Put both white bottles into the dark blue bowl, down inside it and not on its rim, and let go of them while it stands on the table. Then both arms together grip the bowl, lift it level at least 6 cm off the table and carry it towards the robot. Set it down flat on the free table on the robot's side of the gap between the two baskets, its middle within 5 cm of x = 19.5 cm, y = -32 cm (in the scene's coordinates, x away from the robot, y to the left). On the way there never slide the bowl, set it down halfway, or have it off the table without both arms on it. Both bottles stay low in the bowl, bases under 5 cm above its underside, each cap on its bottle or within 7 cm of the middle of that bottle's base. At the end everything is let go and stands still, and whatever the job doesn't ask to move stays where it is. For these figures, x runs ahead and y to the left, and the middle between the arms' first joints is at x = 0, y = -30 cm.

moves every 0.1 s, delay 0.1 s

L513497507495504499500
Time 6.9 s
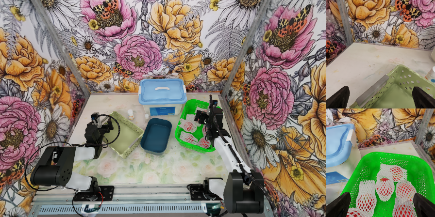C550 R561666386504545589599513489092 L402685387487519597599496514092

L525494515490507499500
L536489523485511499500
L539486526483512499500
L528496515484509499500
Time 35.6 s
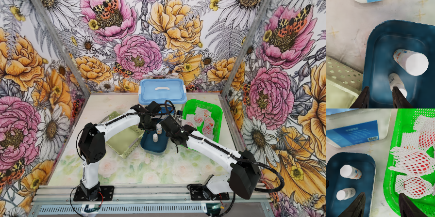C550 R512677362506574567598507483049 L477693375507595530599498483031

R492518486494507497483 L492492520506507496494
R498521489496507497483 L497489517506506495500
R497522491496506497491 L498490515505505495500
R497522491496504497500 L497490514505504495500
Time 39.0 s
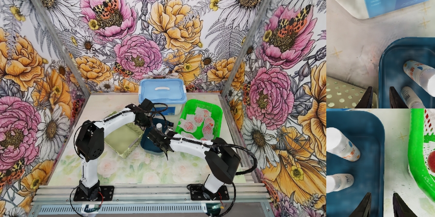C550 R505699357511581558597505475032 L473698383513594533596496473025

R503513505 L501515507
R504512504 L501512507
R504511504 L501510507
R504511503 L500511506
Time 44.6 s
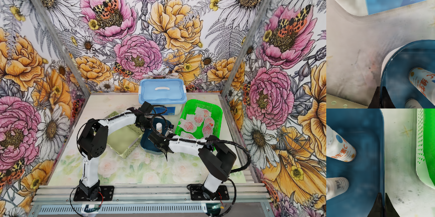C550 R505706358511581558596507473003 L473705386516593533597492475003

R502485499 L497484499503501501497
R501486499 L497484500503501502497
R501489500 L497487500502501502497
R501491500500498498497 L497491500501501503497
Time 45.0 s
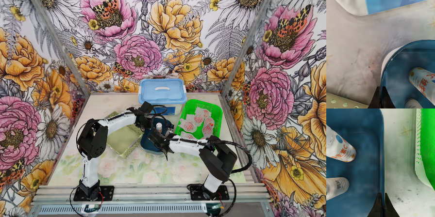C550 R505705358510581557596507473003 L473705385516593532597492476003

R501493500500498497497 L497493500501501503497
R501494500499498497497 L497495500500501503497
R501494500499498497497 L497495500500501503497
R501494500499498497497 L498495501501501503497
R502494500500498497497 L498494501501501503497
R502494501500498497497 L498494502501501503497
R502494500500498497497 L498494502501501503497
R502494500500498497497 L498494502501501503497
R502494500500498497497 L498494502501501503497
R502494501500498497497 L498494502501501503497
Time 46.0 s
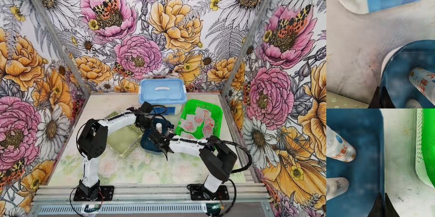C550 R505705358510582557596507473003 L472705385515594532597493476003

R502494501500498496497 L499495502501501503497
R503495500500498496497 L499496501
R504496499500498495497
R504497499500498495497
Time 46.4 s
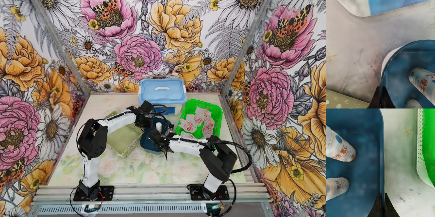C550 R505705358509581557596509472003 L472704386514594532597494476003

R504497499500498495497
R504497499500498495497
R504498498500498495497 L501502500
R505499498499498495497 L501505500
R506499498499498495497 L502506499
R507500498500498495497 L502508498
R507500497500498495497 L503507498
R508500497499498495497 L504507498
R509500497500498495497 L504506497
R509500496500498495497 L505504497
R509500497500498495497 L505504498
R508499497500498495497 L504504498
R508499497500497495497 L503504498
R508500497500497495497 L503504498
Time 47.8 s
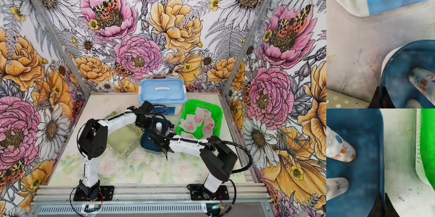C550 R505705358510582557596508472003 L473704385514594532597494475003

R508500497500497495497 L503504498
R507500497500497495497 L503504498
R507500498500497495497 L503504498
R507500498500497495497 L503504498
R507499498500497495497 L502504498
R507499498500497496497 L502503499
R506499498500497496497 L501502499
R505499499500497496497
R505499499500497496497
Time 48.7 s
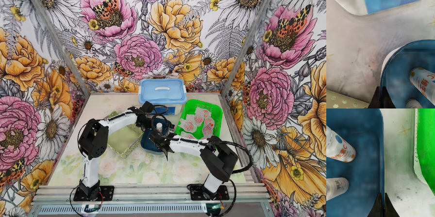C550 R506705358510582557596507472003 L473704385513594532597495475003

R505499499500497496497
R505499499500497496497
R505499499500497496497
R505499499500497496497
R505499499500497496497
R504499499500498496497
R503499499500498497497
R502500499500498497497 L499502501
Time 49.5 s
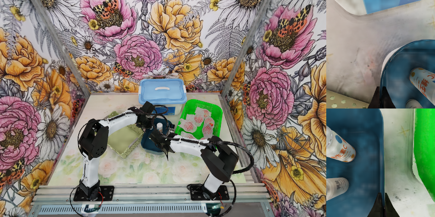C550 R507704358510582557596507472003 L474704385513594532597494476003

R502500499500498497497 L499502501
R502500499500498497497 L499502500
R502500499500498497497 L498502500
R502500499500498497497 L498502500
R502500499500498497497 L498502500
R502500499 L498502500
R502500499 L498502500
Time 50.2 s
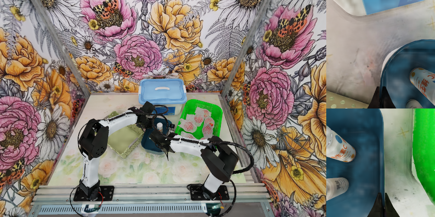C550 R507704358511581557596506473003 L474704385514593533597494476003

R502500499 L497502500
R502501499 L497502500
R503500499 L499501499
R505500499 L500500499
R507499499 L502499498
R508499499500498499497 L503498498500500501497
R508497499 L503496499
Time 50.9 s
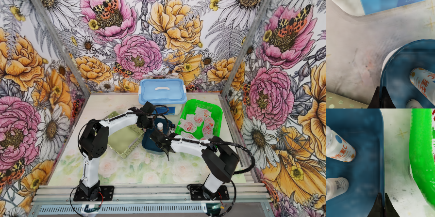C550 R508704358511581557596505473003 L475704385514593533597493477003

R507495500501497500497 L502493499500499501497
R504491501501496501497 L499487500501499501497
R502488502502496502497 L497483501
R498481502502496502497 L494476501502499501497
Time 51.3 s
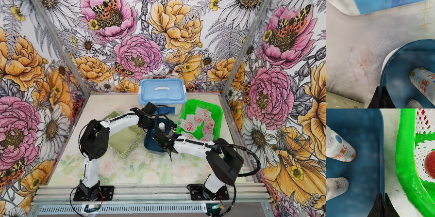C550 R512702358511581558597504476003 L478703384515593534597492479003

R496476502502497503497 L491468501
R495469501502497503497 L490462500502499501497
R493462502502497504497 L488455501
R492451498501498504497 L487445498
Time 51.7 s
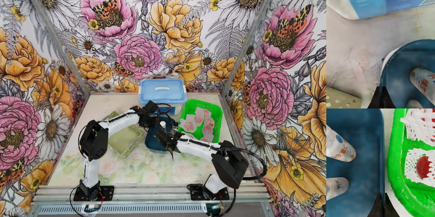C550 R513696358511580559597504477003 L479696384515592535598492479003

R491444494501499503497 L487438494
R488451480500501503497 L485446482500502502497
R485462468500502504497 L483456471500504502497
R485477464499503504497 L483472468499504503497
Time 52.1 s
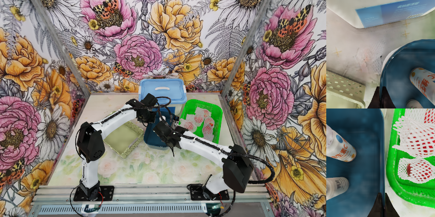C550 R511681355511579560597504477003 L477681381515592537597492479003

R486488459499504504497 L486485465499505502497
R488496456498506503497 L489493463499506501497
R489499456498506503497 L490496463499506500497
R492502457499507503497 L494499464500506500497
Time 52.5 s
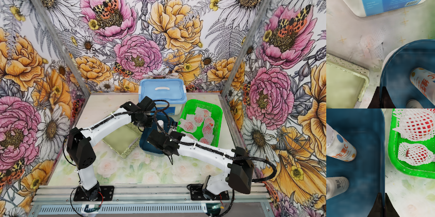C550 R507679342510580559597506475003 L474679369514593535597494476003

R495506458500508502497 L497503466501507499497
R496510461500508502497 L498506469501507499497
R496523469499508503497 L498518477501506500497
R498534477499508503497 L499529484501506500497
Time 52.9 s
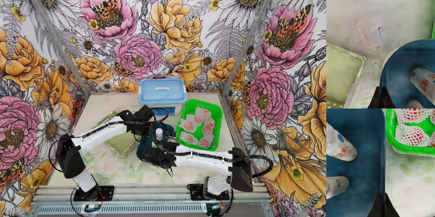C550 R506681330512580559596505473003 L474681358516593534596493473003

R498538483499507503497 L499533489500505501497
R496540488499506502497 L498534494500505501497
R495537492499506502497 L496532497499504502497
R496536494498505502497 L495531499499503502497
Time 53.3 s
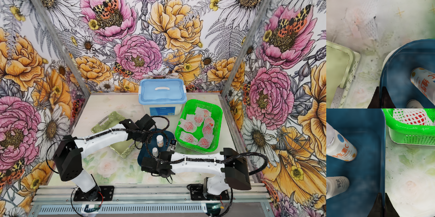C550 R506692326515580558595504471003 L475693355518592534595493470004

R497527496498505502497 L496522500499503502497
R498524496498504502497 L497520500498503502497
R498522496498504501497 L496518500498503502497
R498523496498504501497 L495520498498502503497
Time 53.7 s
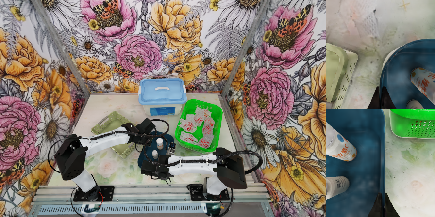C550 R506699326515580558595504470003 L475699355517592534595493470004

R498521496497504501497 L495518498497502503497
R498518496498503501497 L495515498498502503496
R498517496498503501497 L495514498498502502496
R499517496498503501497 L495514497497502502496
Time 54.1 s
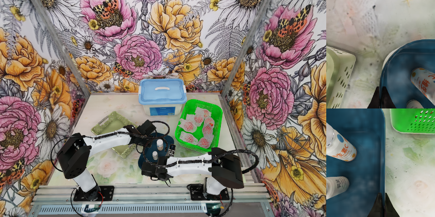C550 R506703326515580558595504469003 L475703355517592534595494469004

R499514496498503501497 L495511497497502502496
R499513496498503501497 L495510497498502502496
R499513496498502501497 L495511497498502502496
R499512496498502501497 L495510497498502502496
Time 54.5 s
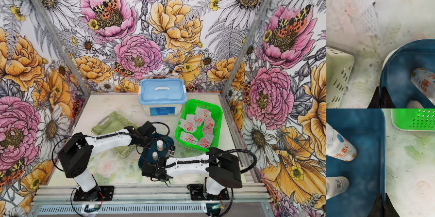C550 R506705326515580558595504469003 L475705355517592534595494469004

R499511496498503501497 L495509497498502502496
R499511496498503501497 L495509497497502502496
R499511496498503501497 L495509497497502502496
R499511496498502501497 L495509497497502502496
R499511496498503501497 L495509497497502502496
R499511496498503501497 L495509497497502502496
R499511496498502501497 L495509497497502502496
R499511496498502501497 L495509497497502502496
R499511496498503501497 L495509497497502502496
R499511496498503501497 L495509497497502502496
R499511496498503501497 L495509497497501502496
R499511496498502501497 L495509497497501502496
R499511496498502501539 L495509497497502502528
R499510496498502500539 L495508497497501502528
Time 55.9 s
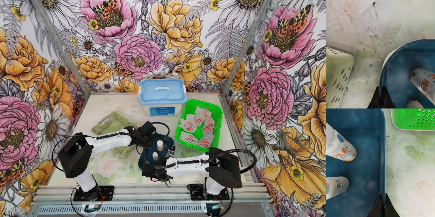C550 R506705326516580558596502470015 L474706355515592535594497467011

R497508496498504503526 L497505497496500499520
R495504497499507507500 L504494500497497493500
R494483497499508509500 L508471501497496490500
R494464497499509509500 L508451501496495489500
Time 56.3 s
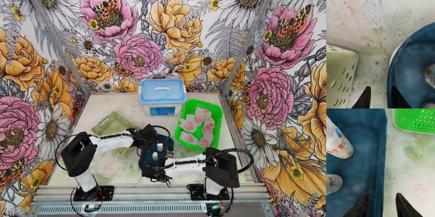C550 R508706325519579558597495474041 L471709354508593535593506463031

R492450497500509510500 L508437502496495489500
R493445497500509511500 L510427503497494487500
R499457496500509509500 L508436500497494487500
R502469495499509507500 L505450496496494488500
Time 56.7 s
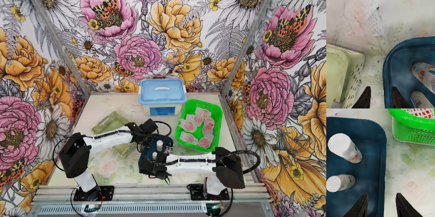C550 R505691326517579558597498474041 L473694356508593536593506463031

R501479495499509508500 L503464494495495489500
R498484496499509509500 L504469495495495488500
R495488496499509511500 L507471497496494486500
R493491496500509512500 L509473499497494485500
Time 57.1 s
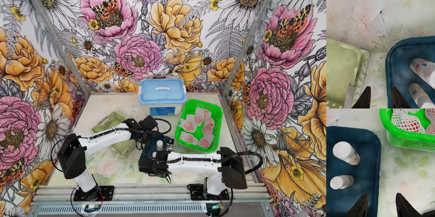C550 R507687325521579558596494475041 L471691354505594534592509463031

R493494497500509513500 L510474500497494485500
R492495497500509513500 L511474500498494484500
R491495497500509513500 L511474501498494484500
R491495497500509513500 L511475501498494484500
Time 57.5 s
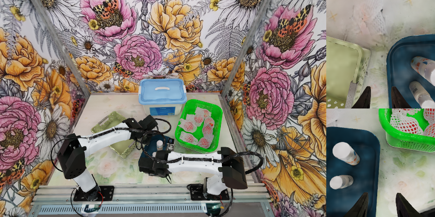C550 R508686325521579558596493475041 L471691354504594533592509463031

R491495497500509513500 L512475501498494484500
R491495497500509513500 L512474501498494484500
R491495497500509513500 L512474501498494484500
R490495497500509514500 L512474501498494484500
R490495497500510514500 L512475501498494484500
R490496497500510514500 L512475501498494484500
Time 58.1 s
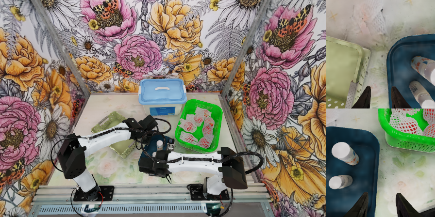C550 R508686325521579558596492475041 L471690354504594534592509463031

R490496497500510514500 L512478499498495485500
R490496497500510514500 L511483498497496486500
R490496497500510514500 L511486497496496486500
R490496497500510514500 L511486498496496487500
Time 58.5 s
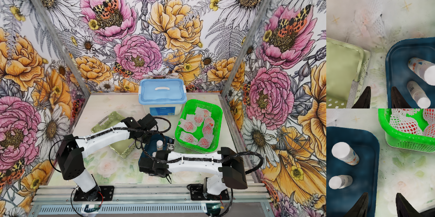C550 R508686325521579558596493475041 L471688355506594535593508463031

R491496497500509513500 L511486498496496487500
R493498497500508512500 L510486498496496487500
R494500497499507509500 L510486498496495487500
R495502497499506508500 L510486498496496487500
